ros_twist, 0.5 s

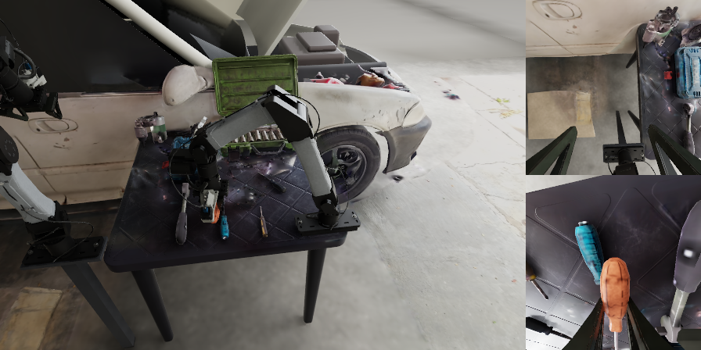R 79 -43 54, -1 -3 -100, 14 99 -3, 28. L 273 431 309, 43 -1 -90, -2 -100 0, 92. Camera -593 -101 730, 76 -11 -64, -14 -99 0

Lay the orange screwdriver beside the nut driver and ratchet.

right_twist: {linear: {x: -0.047, y: 0.040, z: -0.038}, angular: {x: -0.01, y: -0.01, z: 0.17}}
right_gripper: {position: 0.000}
left_twist: {linear: {x: 0.000, y: 0.000, z: 0.000}, angular: {x: 0.00, y: 0.00, z: 0.00}}
left_gripper: {position: 0.092}
